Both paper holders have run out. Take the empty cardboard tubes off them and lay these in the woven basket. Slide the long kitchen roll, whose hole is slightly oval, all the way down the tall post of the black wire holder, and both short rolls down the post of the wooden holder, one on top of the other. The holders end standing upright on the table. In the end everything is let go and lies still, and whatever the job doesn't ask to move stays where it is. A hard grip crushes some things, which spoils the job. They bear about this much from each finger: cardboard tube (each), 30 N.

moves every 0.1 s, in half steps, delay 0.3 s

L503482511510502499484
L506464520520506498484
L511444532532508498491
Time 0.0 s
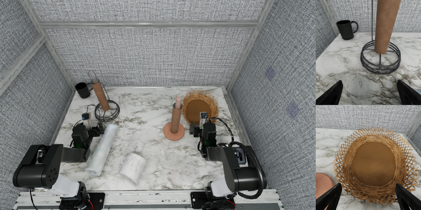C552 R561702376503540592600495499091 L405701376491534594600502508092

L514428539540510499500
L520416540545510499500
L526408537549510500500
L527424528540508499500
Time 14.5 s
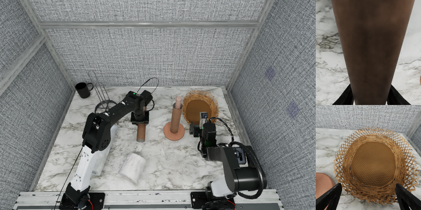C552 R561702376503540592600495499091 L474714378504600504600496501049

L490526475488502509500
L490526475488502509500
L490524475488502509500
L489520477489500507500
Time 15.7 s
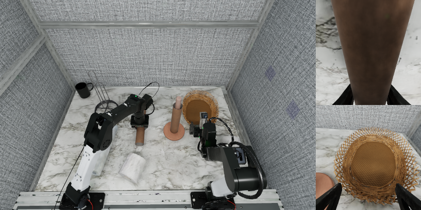C552 R561702376503540592600495499091 L473719374499600497600501500049

hold
hold
hold
R488488478502492501500 L499500502500500500521
R474478458505484503500 L499500502500500500521
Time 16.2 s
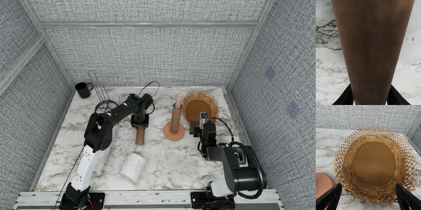C552 R561702376503540592600495499091 L473718374500600498600500501049

R463464437509478505500 L497478498499500502513
R455456432512472507500 L494458494
R456466442509474505500 L494452491496500502500
R442464438510470506500 L491434488
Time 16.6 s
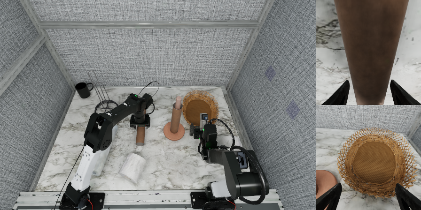C552 R560701372500539592600495502091 L473718374500600498600500501069

R427460432512466507500 L491416488
R410446433514460508500 L478408479502504508500
R402436442515460509500 L462414467507508516500
R408448455509466508500 L442438441505512522500
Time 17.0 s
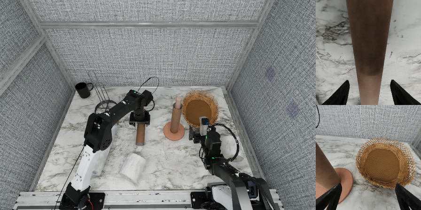C552 R551690361485527595599498516091 L473707375500600499600500501069

R419458464503470507500 L435436434508514521500
R430452473505476508500 L434434436513514517500
R457456485506486506500 L455446466514510511500
R460450485507488507500 L455458466514510511500
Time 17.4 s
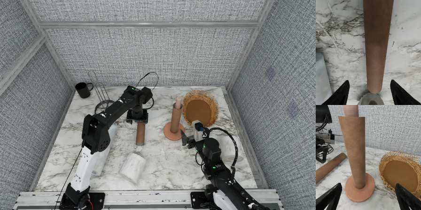C552 R537681353466517592594499535091 L469701370493600499600507498069

R458444481507488507500 L450466462512512512500
R445428475511482509500 L437468442509514515500
R461438483511488509500 L455464463514512508500
R467442485509490508500 L455460466516512508500
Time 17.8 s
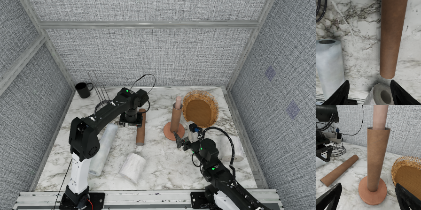C552 R527675349453515587588500547091 L459695360483599502598517494069

R464444482507488507500 L450466462515512509500
R451430477511484509500 L438470448513514513500
R466440483509490508500 L452472463513510510500
R472450488507492507500 L455472466515512509500
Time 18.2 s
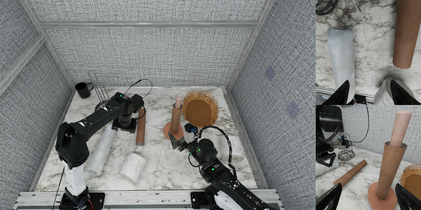C552 R519668346444510583583500556091 L451691352478597505597523490069

R479456492506494506500 L457478467514512511500
R477456491506494506500 L451482458512512512500
R479456492506494506500 L457478467513510510500
R486468496504496505500 L468480480510508506500
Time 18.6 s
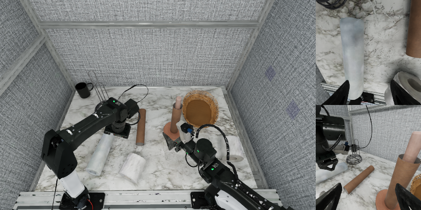C552 R513662343438505579579500562091 L445688346473596510595528487069

R494474499 L473488483509508505500
R498478499 L473496483507508504500
R498478499 L473498483507508504500
R500478500 L478496486508506502500
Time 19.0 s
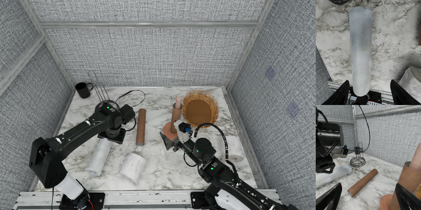C552 R510658341435503576576500565091 L439686341469594514593533485069

R500478500 L482494491510506504500
R502480501 L482496491508506502500
R502490501 L480498490508506502500
L484496492508506502500
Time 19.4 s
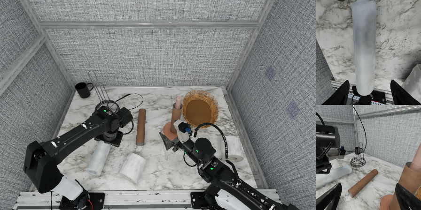C552 R510657341435502576576500565091 L436687338467593515592535483069

L488494497506504501500
L493494500507504500500
L494494501507504500500
L494494501506504499500
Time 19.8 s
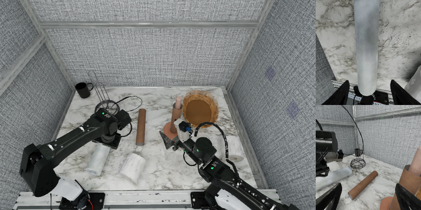C552 R510656341435501576576500565091 L434688336466593516591537482069

L493494500504504500500
L496494500
L496498500
hold
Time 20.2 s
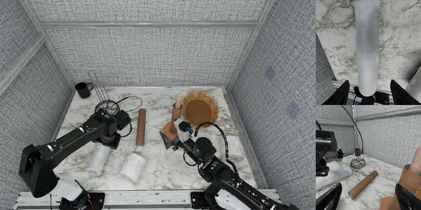C552 R510656341435501576576500565091 L434687336466593518591537482069

hold
hold
hold
L496522510504502498522
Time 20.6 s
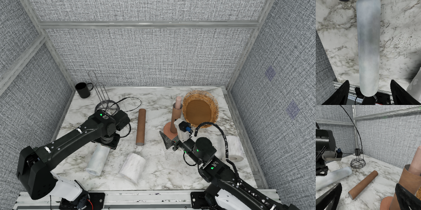C552 R510656341435501576576500565091 L433687336466592519591537481069

L491544518505502496522
L483566520504504498512
L479576527505502496500
L485558528505502496500
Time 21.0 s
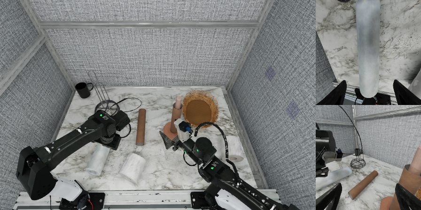C552 R510656341435501576576500565091 L433690336466592520591537480090

L487550529508502495500
L491544530508502495500
L488544523
L489538521
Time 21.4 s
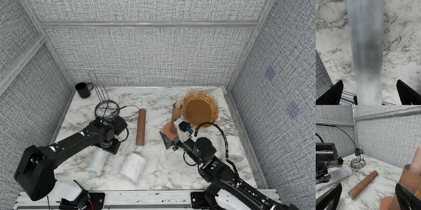C552 R510656341435501576576500565091 L429701338466592519590537479090

L491534523
L491534518
L493528515
L494524510497498501500
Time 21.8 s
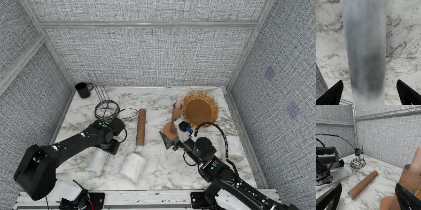C552 R510656341435501576576500565091 L427706340468592522591537479090

L492524509
L490526505
L488528504494496501500
L489528503494496501500
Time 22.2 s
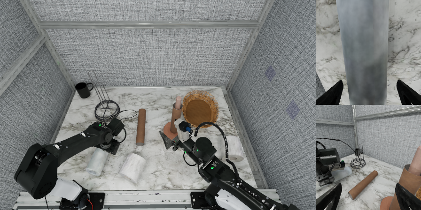C552 R510656341435501576576500565091 L426709341468592523591537479090

L491524504
L494518501
L496514502
L496512502
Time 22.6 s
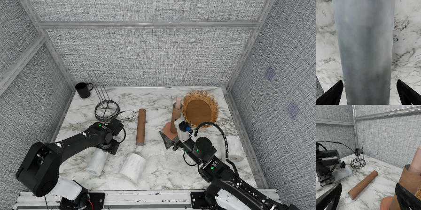C552 R510656341435501576576500565091 L425711341467592521591537479090

L496512502
L496512500
L497510501
L500504500
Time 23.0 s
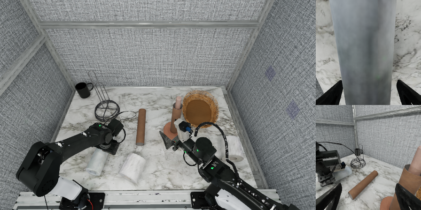C552 R510656341435501576576500565091 L425712341467592522591537479090

hold
hold
hold
L502500501501500498491
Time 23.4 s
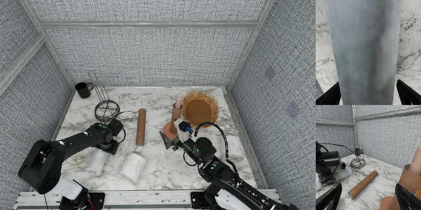C552 R510656341435501576576500565091 L424713341466592520591537480090

L503500499500500500491
L503500499500500500482
L501500498500500500482
L501500498500500500482
L503502499499500497482
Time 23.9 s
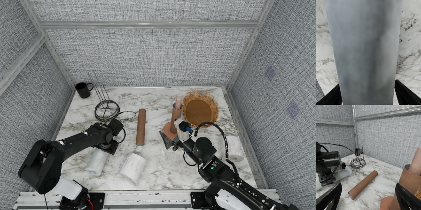C552 R510656341435501576576500565091 L424713342466592520591537480076

L503502499499500497484
L503502499499500497485
L503502499499500497491
L503502499499500497491
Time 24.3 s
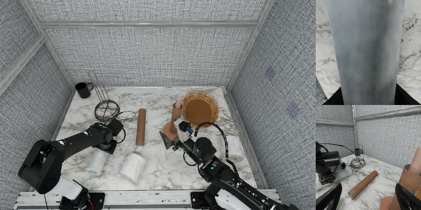C552 R510656341435501576576500565091 L424713342466592520590538480067

L503502499499500497491
hold
L499474494497500501490
L496448491494500501490
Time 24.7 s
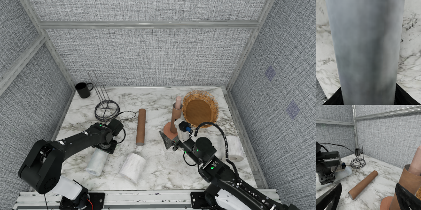C552 R510656341435501576576500565091 L424713342466592520590538480067

L499416497498502499490
L500390507505504496490
L501370529519508488490
L500364542527512483490
L497366550531516479490
L498368553535518477490
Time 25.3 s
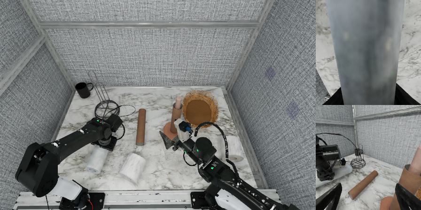C552 R510656341435501576576500565091 L427701344473594522593532480067

L498368553536520475490
L499366556539522475490
L503358560543522472490
L506354563546522472490
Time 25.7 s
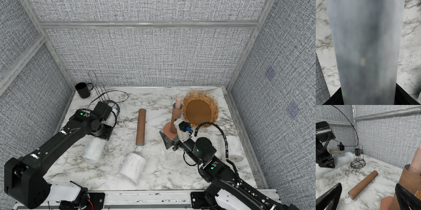C552 R510656341435501576576500565091 L426683351487592537595522479067

L510346567548522471490
L513342571549522469490
L512338576552522469490
L513342581552522469490
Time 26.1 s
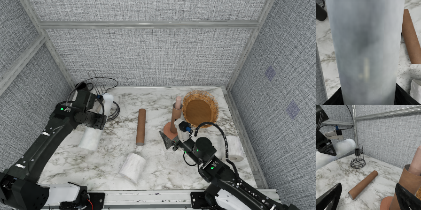C552 R510656341435501576576500565091 L425665360504586551596510475067

L514348584551524470490
L514348584551524470490
L511342577556524471490
L510336572557524472490
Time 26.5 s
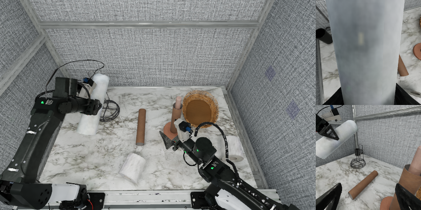C552 R510656341435501576576500565091 L425647369519574565596501471067

L508332564560524471490
L505326560560524471490
L503328556560524471490
L502326550560524471490
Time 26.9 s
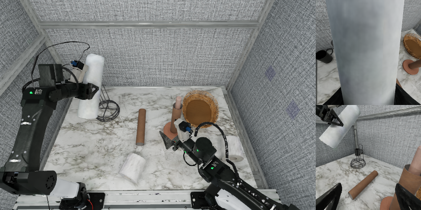C552 R510656341435501576576500565091 L424630380534556575593492463067

L501334552559526473490
L498336553559528473490
L491352560560530476490
L487366563559532477490
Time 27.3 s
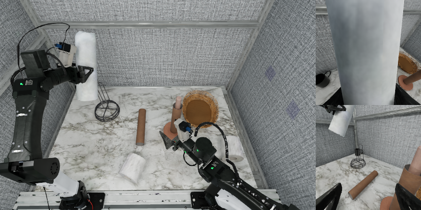C552 R510656341435501576576500565091 L422611390548533581588488453067

L486398557553530483490
L489420545547526489490
L494434529541520495490
L497434517539516498490
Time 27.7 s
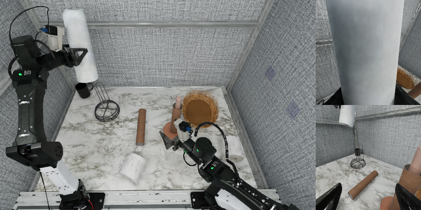C552 R510656341435501576576500565091 L418595405562506578578487439067

L497440505535512500490
L497450498531506503490
L497460498527504502490
L496468500522502502490
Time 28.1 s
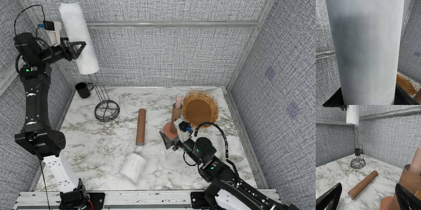C552 R510656341435501576576500565091 L416593412569496572572489431067

L493482507518500502490
L490492513513498501490
L488496516512498500490
L491490511512496500490
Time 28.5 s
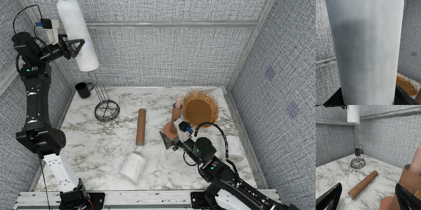C552 R510656341435501576576500565091 L417591411572491569569494428067

L493486507512496500490
L494482501512496500490
L496478500513496501490
L496480500512496503490
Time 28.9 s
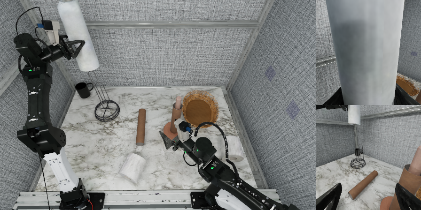C552 R510656341435501576576500565091 L416593413572491569568493427067

L496478500512496503490
L496478500511496502490
L496480500509496501490
L496484500506496501490
